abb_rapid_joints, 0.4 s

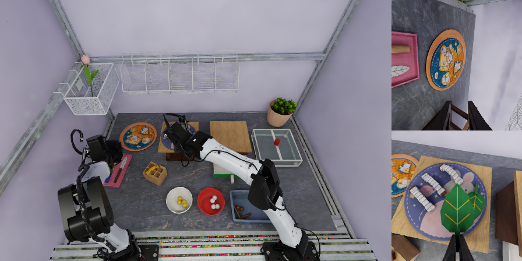R joints 53 131 126 -49 31 32, 416 100 188, 72 10 -69, 16 -99 2, 5. L joints 21 92 51 6 18 -79, 433 415 141, 84 0 -55, 55 1 84, 22. Camera -113 52 887, 64 0 -77, -2 -100 -1
T_ROB_R: MoveAbsJ [52.9,130.5,125.9,-48.5,31.0,32.3], vmax, fine, tool0;
T_ROB_R: g_MoveTo 4.8;
T_ROB_L: MoveAbsJ [21.3,91.6,51.0,5.7,18.1,-78.9], vmax, fine, tool0;
T_ROB_L: g_MoveTo 22.0;

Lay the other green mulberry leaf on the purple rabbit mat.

T_ROB_R: MoveAbsJ [53.3,131.3,120.7,-39.3,31.9,30.5], vmax, fine, tool0;
T_ROB_R: g_MoveTo 0.0;
T_ROB_L: g_MoveTo 22.4;
